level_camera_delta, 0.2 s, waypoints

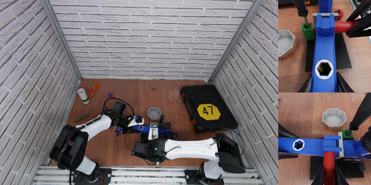R 86 765 299, 4 65 76, 100 1 -6, 17. L 7 793 354, 78 62 -3, -5 2 -100, 37. Camera 891, 1 78 63, 100 -2 0

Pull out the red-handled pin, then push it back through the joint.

R500500500500500500483 L499504497499501501463
